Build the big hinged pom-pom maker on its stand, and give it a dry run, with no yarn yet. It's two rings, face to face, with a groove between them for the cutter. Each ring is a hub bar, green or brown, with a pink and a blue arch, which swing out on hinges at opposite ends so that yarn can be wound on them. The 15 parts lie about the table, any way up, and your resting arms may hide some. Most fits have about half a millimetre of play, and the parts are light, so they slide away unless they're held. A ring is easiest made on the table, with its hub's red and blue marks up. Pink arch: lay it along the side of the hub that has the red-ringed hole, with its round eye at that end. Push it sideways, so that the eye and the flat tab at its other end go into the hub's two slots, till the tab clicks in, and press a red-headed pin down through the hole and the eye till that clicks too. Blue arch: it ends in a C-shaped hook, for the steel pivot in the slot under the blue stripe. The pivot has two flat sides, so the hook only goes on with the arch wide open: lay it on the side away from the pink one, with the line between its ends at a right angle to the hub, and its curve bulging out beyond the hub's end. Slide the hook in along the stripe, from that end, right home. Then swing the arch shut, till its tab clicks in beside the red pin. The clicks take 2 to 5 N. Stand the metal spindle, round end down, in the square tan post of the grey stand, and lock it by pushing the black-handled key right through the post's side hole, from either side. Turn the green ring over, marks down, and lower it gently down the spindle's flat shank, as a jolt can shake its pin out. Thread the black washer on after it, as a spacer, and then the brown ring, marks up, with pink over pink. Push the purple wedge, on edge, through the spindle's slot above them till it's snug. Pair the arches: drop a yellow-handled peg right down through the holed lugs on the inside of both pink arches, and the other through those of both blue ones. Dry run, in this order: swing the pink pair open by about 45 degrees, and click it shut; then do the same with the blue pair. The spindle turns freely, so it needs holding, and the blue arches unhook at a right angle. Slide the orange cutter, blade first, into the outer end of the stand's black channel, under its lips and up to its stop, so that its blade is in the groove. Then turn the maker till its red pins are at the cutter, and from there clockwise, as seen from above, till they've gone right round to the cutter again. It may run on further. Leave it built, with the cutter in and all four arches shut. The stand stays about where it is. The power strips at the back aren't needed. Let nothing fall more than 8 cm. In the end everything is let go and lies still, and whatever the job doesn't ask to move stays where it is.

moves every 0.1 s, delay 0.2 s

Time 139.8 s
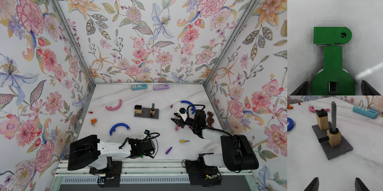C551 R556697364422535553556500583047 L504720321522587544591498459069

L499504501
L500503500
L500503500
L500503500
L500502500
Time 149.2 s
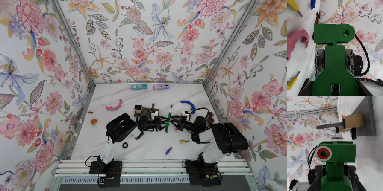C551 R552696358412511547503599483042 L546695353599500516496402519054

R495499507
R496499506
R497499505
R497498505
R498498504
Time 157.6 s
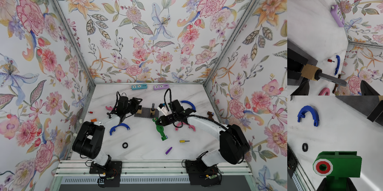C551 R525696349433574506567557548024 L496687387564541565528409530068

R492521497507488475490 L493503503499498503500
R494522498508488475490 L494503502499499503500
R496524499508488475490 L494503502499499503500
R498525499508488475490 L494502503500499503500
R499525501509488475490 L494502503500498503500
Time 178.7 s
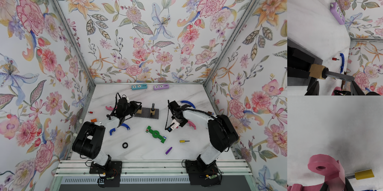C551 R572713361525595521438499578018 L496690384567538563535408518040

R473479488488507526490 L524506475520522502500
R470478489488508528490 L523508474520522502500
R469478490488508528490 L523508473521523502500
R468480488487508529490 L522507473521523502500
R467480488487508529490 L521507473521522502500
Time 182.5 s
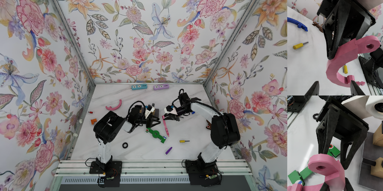C551 R537689356416553485481497598017 L530695354599512498505445416040

R499496498 L502505500
R499496498 L502504500
R499496498 L502504500
R499496498 L501505499
R499496498 L501505499
R499496498 L501505499
R500497499 L501505499
R500497500 L501505499
L501504499
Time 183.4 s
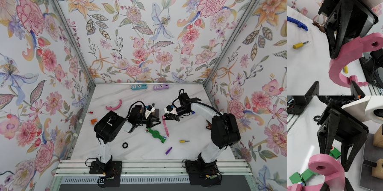C551 R537689356416551485481498598017 L531695354599513498505445416040

L501503499
hold
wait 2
L503502499
L507502498
L511502498
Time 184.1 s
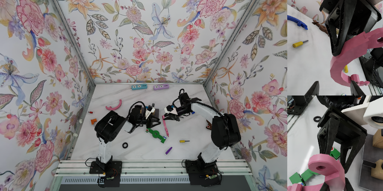C551 R537688356415551485481497598017 L531696354599513498505445417040

L513501499
L509500501499499499500
L507500502
L507500502
L507499502
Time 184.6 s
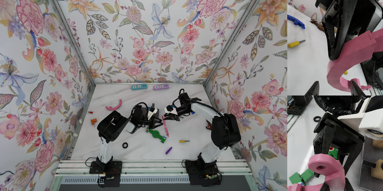C551 R537688356415551485481497598017 L535698353599513497505444417040

L508499501
L508500502
L506500502
L505500502
L504500502
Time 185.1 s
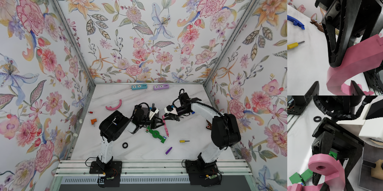C551 R537688356415551485481497598017 L538698353599512497505443418040

L503500501
L502500501
hold
hold
hold
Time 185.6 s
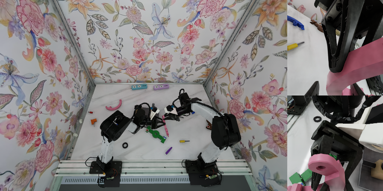C551 R537688356415551485481497598017 L539698353599512498505443418040

L500500501500500500460
L500500501500500500460
L500500501500500500482
L500500501500500500483
L500500501500500500483
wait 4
R500500500500500500515
R500500500500500500515
R500500500500500500513
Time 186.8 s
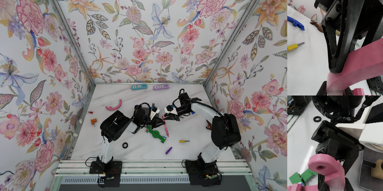C551 R537688356415551486482497598018 L539698353599512498505444417018

hold
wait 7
R507496501
R514492502
R519488503 L495501498498499501490
R522487503 L491501497497498502490
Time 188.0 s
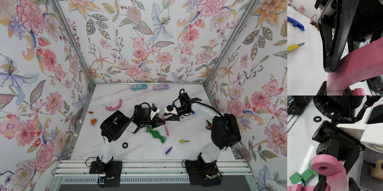C551 R537688356415551486481497598031 L540698353599512498505444417018

R519495498499497498512 L487503493492495506490
R517504494498494495512 L485502490488492508490
R519514490500489490506 L485498489485488510490
R524523489501486484500 L486499489483486511490
R527529486503483480500 L486505488481485513490
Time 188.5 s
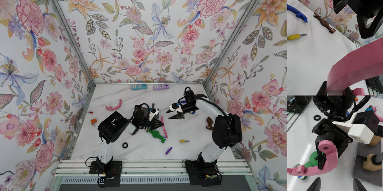C551 R544683357416552487480492598042 L536700351598518501512437423018

R527531483504481478500 L486509486479485514490
R522532480504479477500 L485512487478484515490
R518532479504479477500 L484513487478483515490
R512532477505478477500 L483514486477483515490
R507531476505478477500 L482516485477483516490
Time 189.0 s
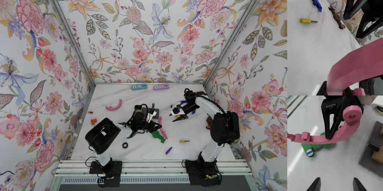C551 R551688355428566479463488592042 L532699346594531510531427439018

R503531473506478478500 L481517485477483516490
R500530471507479478500 L481517485477483516490
R494528470509480479500 L481516485477483516490
R490524471510480480500 L481513485477483516490
R487526474510483481500 L482509486478483515490
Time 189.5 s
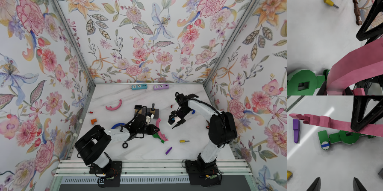C551 R548698344454583469434492575043 L527704340583553516555422470018

R487529477509486482500 L484504487479483514490
R494530485507492485500 L483504486480483514490
R500527493506497489500 L483505485479483515490
R505520501504501492500 L482506484479483515490
R508514504502502493500 L482506484479483515490
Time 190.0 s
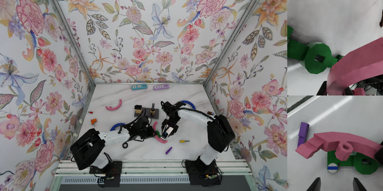C551 R540706333475592470417496555043 L522708334569571513571430501018

R507509503501502494500 L481506483479483515490
R508508501500502494500 L480506482479483515490
R508508500500501494500 L480507482479483516490
R509508500500501494500 L479509481478484516490
R509508500500501494500 L479511480478484517490
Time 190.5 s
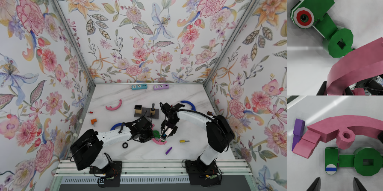C551 R539708333476593473417495555043 L517709329555583506578446531018

R509508499499501494500 L478511479477484518490
R509508499499501494500 L479510478477484517490
R509508499499501494500 L480508479479485516490
R508508498499501494500 L483506480482489513490
R508508498499501494500 L485504481484490511490
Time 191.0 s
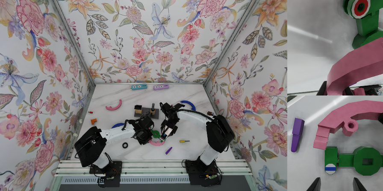C551 R539708334476593473417495555043 L513712325541591495578467554018

R508508499499501494500 L487503483485492510490
R509508499499501494500 L488502484486492509490
R509508499499501494500 L488502485486492509490
R509508499499501494500 L488502485487492509490
R509508499499501494500 L488501485487493509490
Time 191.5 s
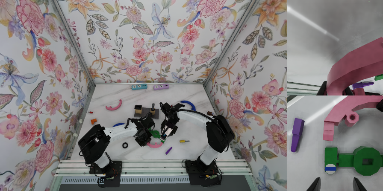C551 R539708334476593473417495555043 L509714320532593484573487567018

R509508498499501494500 L490500487489495507490
R508507498499501494500 L492499489492496505490
R506506497498501495500 L493498491494497504490
R505505498498501496500 L493498492495498504490
R505505498498501496500 L493498492495499504490
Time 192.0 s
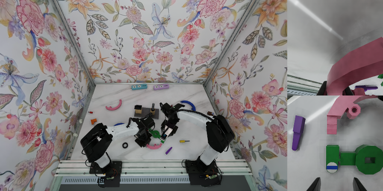C551 R540709334478594474417496556043 L508715318528594478570496572018

R504505497498501497500 L493498492495499503490
R504505497498501497500 L494498493495499503490
R504505497498501497500 L494498493496499503490
R504505497498501497500 L494498493496499503490
R504505497498500497500 L494498493496499503490
R504505497498500497500 L494498493496499503490
R504505497498500497500 L494498494496499503490
R504505497498500497500 L494498493496499503490
R504505497498500497500 L495498494496499503490
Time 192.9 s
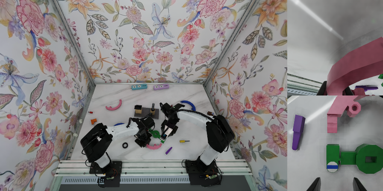C551 R540709334479594474417497556043 L507715317528593478569497572018

R504505497498500497500 L496498495497499502490
R504504497498500498500 L496498496497499502490
R503502497 L496498496497499502490
R502501498 L496498496497500502490
R501500498 L496498496497500502490
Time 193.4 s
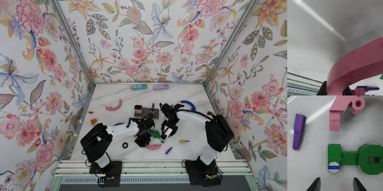C551 R541710334480594473417498556043 L507715317527594477569498573018

R501500498 L497498496497500502490
R502500498 L497499496497499502490
R502500499 L496499496497500502490
R501500498 L496500496497500502490
R501500498 L496499496497500502490
R501500498 L496499496497500502490
R502500499 L496499496497500502490
R502500498 L496499496497500502490
R501500499 L496499496497500502490
L496500496
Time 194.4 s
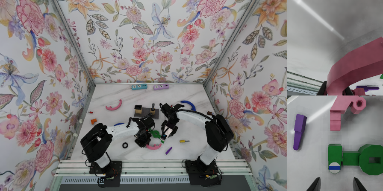C551 R541710334480594473417499556043 L507715317527593477569499573018

L497500497
L498500499
hold
hold
hold
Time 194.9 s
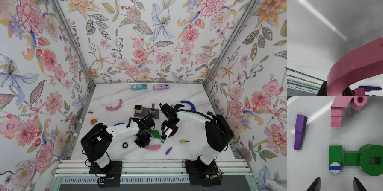C551 R541710334481594473417499556043 L506714316525593475569501573018

hold
hold
R499506499500500500493
R499512498500500500493
R499513498
R498514499
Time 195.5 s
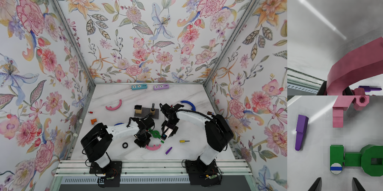C551 R542710333481594472417500556040 L506714316525593474568502573018

R496512501
R495512501
R495512501
R495512502
R495509502
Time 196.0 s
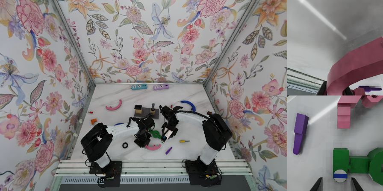C551 R542715332482594471417502556036 L506714316525593474568502573018

R495509502
R495508501
R496507501
R497505501
R497503501
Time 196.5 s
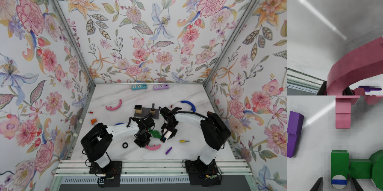C551 R542718332482594471417501556036 L506714316525593474568502573018

R497502501
R497502501
R497502500
R497502500
R497502500
R498502500
R498502500
R498502501
R498501501
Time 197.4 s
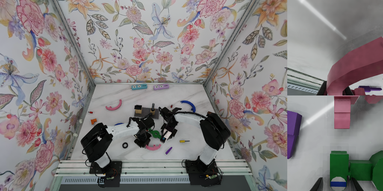C551 R541719332482594472417501556036 L506714316525593474568502573018

R498501501
R498501501
R498501501
R498501501
R498501501
R498501501
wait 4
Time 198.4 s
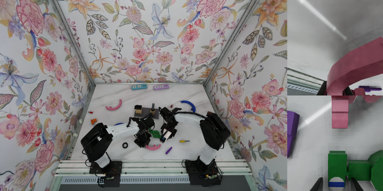C551 R541719332481594472417500556036 L506714316525593474568502573018

hold
R500500499500500500464
R500500499500500500464
R500500499500500500479
R500500499500500500479
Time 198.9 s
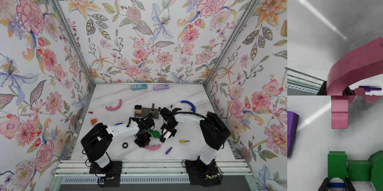C551 R541719332481594473417500556021 L506714316525593474568502573018

R500500499500500500479
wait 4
L501503501
L502506503
L503508505
L505509506
L506508506
L506506506
L506505506502501498490
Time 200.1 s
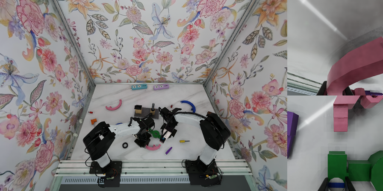C551 R541719332481594473418500557021 L506717317524593473568504573018

L505505507
L505505506
L504503505
L504501503
L503500503
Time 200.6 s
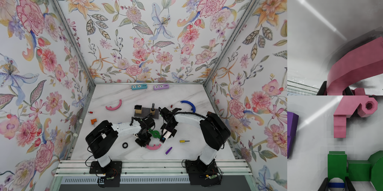C551 R541719332481594473418500557021 L507719318524593473569503573018

L503500502
L503500502
L502500502
L502500502
L502500502
L502500502
L502500502
L502500502
L502500501
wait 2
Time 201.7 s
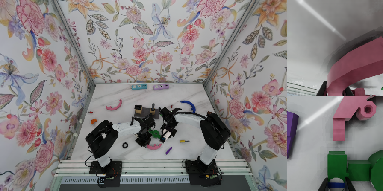C551 R541719332481594473418500557021 L508720319525593474569502572018

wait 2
L501502501
L502503503
L503504505
L504505506
L503504506
L503504506
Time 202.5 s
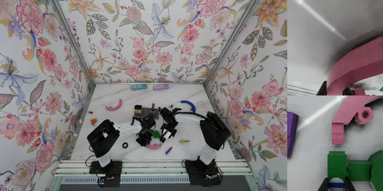C551 R541719332481594473418500557021 L508720319525593474569502572018

L502503505
L502502504
L500501502
hold
hold
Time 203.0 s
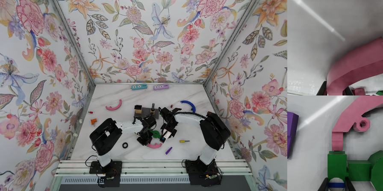C551 R541719332481594473418500557021 L510722321525593474569501573018

hold
L499501501
L500501502
L500501502
L501501502
L501501502
L501501502
L500501502
hold
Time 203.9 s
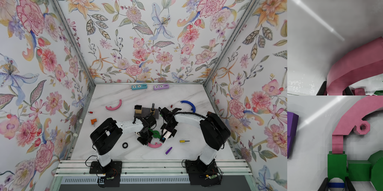C551 R541719332481594473418500557021 L510722322525593475569501572018

L500501502
L501501503
L502501504
L502501505
L503501506
L503501507
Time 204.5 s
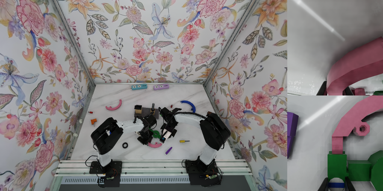C551 R541719332481594473418500557021 L511722322525593474569502572018

L503502507
L504502508
L504502508
L504502508
L504503507503501499490
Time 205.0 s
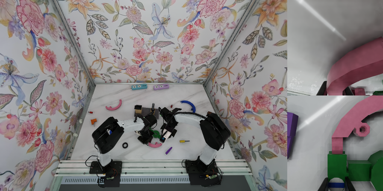C551 R541719332481594473418500557021 L511721323524593472569504573018

L504503508503501499490
L504503508503501499490
L504503508503501499490
L504503508503501498490
L504503508503501498490
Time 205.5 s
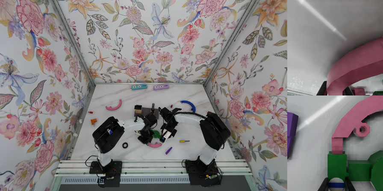C551 R541719332481594473418500557021 L511721323523593471569505573018

L504503508503501498490
L504503508503500498490
L504503507503500498490
L504503508503500498490
L504503508503500498490
L504503508503500498490
L504503508503500498490
L504503508504500498490
L504503508504500498490
L504503507503501498490
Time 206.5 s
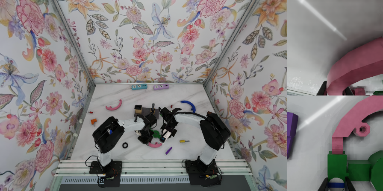C551 R541719332481594473418500557021 L511721323523593471569505572018

L504503507503501498490
L504503507503501498490
L504503507503501498490
L504503507503500498490
L504503507503500498490
L504503506503500499490
L504503507503500499490
L504503507503500499490
L504503507503500499490
L504503507503500498490
L504503507503500499490
L504503507503500499490
L504503507503500499490
L504503507504500499490
L504503507503500499490
L502502504
L501501502501500500490
L499500499499500500490
hold
L499500500500500500514
L499500500500500501507
L499500500500500501505
R500500501499505498490 L495499496
R500500501499506498490 L494499494498500503500
R500500501499506498490 L494498493498500503500
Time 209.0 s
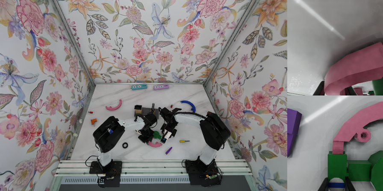C551 R541719332481594472415498552021 L512722324526593472569502572025

R500500501499506498490 L494498493498499503500
R500500501499506498490 L493498493497499504500
R500500501499506498490 L493499492497499504500
R500500501499506498490 L492499492497499504500
R500500501499505498490 L492498492497499504500
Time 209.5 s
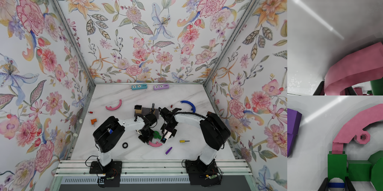C551 R541719332481594472415498553021 L512722325526593473569501572025

R500500501499503499490 L492499492497499504500
L492499492497499504500
R500500502 L492498492497499504500
R499499502 L492498492497499504500
R499499502 L492499491497499504500
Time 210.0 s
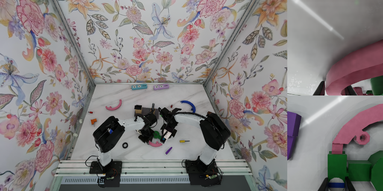C551 R541719332481594472417500555021 L513722325527593473569501572025

R499499502 L492499491497499504500
R499500502 L492499491497499504500
R499500502 L492499491497499504500
R499499502 L492499491497499504500
R499499502 L492499491497500504500
R499500502 L492499491497500504500
R499499502 L492499491497499504500
R499499502 L492499491497499504500
R499499502 L492499491497499504500
R499500502 L492499491497500504500
R499500502 L492499491497500504500
R499499502 L493499492497500504500
R499499502 L494498493498500503500
R499500502 L495499493498500503500
R499500502 L495498494498500503500
R499499502 L495498494498500502500
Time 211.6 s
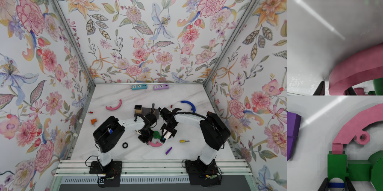C551 R541719332481594472417500555021 L512722324525593472569503572025

R499500502 L496498494498500502500
R499500502 L496498494
R499499502 L496498494
R499499502 L496498494
R499499502 L496498494
R499499502 L496498494
R499500502 L496498495
R499500502 L497498496
R499500502 L498499497
R499500502 L500498498
R499499502 L500498498500500500476
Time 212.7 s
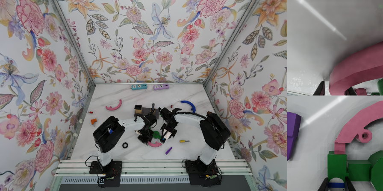C551 R541719331481594472417500555021 L511722324524593471569505572025

R499499502 L500498498500499500476
R499500502 L500498499500499500483
R499499502 L500498499500499500483
R499500502 L499498499500499500483
R499499502 L500499499
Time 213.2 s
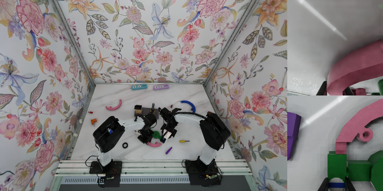C551 R541719331482594472417500556021 L511722323524593471569505572018

R499500502 L500499499
R499499502 L500498498
R499499502 L500498499
R499500502 L500498499
R499500502
R499499502 L500498499
R499499502 L500498499
R499500502
R499500502
R499499502
R499500502
R499500502
R499500502 L500499500
R499500502 L501500500500501500490
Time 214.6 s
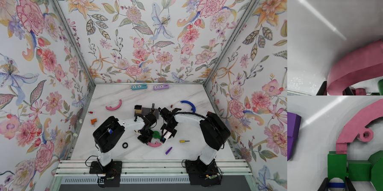C551 R541719331481594472417500556022 L510722323523593471568506573018

R499500503 L502500501
R500500503 L503501502500503500490
R499500502 L504501502
L505501503500503499490
L506502503501503499490
R500500502 L506502503501503499490
R500500502 L506502504501503499490
R500500502 L506502504501503499490
L506502503501503499490
L506502503501503499490
L506502504501503499490
L506502504501503499490
L506502504501503499490
L506502503501503499490
L506502503501503499490
L506502503501503499490
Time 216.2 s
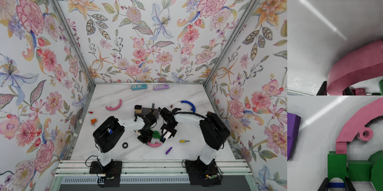C551 R541719332481594471417501556022 L510721323523593470568506573018

L506502503501503498490
L506502503501503498490
L506502503501503498490
L506502503501502498490
L506502503
L506502503
L506502503
L506502503
L506502503
L505502503
L503501501
hold
